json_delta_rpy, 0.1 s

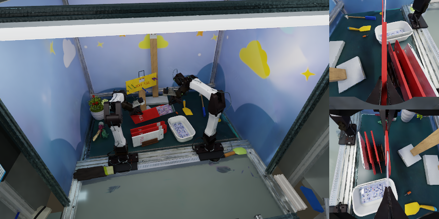R 251 -61 258, 7 58 -81, 100 -2 8, 1. L 263 152 186, 2 -77 -64, -100 3 -6, 9. Camera -795 143 1051, 77 -12 -62, -15 -99 0

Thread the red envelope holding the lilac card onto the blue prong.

{"right": {"position": {"x": -0.4, "y": -0.5, "z": -0.3}, "grip": 0.00}, "left": {"grip": 0.00}}
